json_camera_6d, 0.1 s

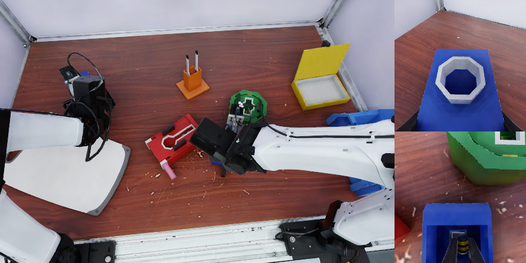R 89 43 643, 7 -5 100, 99 15 -6, 11. L -331 -103 685, -48 -42 77, 83 -50 25, 72. Camera 617, 0 -44 -90
{"right": {"position": [0.089, 0.043, 0.643], "rotation": [0.150, -0.987, -0.064, 0.986, 0.154, -0.064], "gripper": 0.011}, "left": {"position": [-0.331, -0.103, 0.685], "rotation": [-0.279, -0.758, -0.589, 0.832, -0.497, 0.246], "gripper": 0.072}}

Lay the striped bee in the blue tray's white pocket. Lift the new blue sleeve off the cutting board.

{"right": {"position": [0.085, 0.042, 0.647], "rotation": [0.145, -0.988, -0.053, 0.986, 0.149, -0.075], "gripper": 0.007}, "left": {"position": [-0.331, -0.103, 0.685], "rotation": [-0.279, -0.758, -0.590, 0.832, -0.498, 0.245], "gripper": 0.062}}
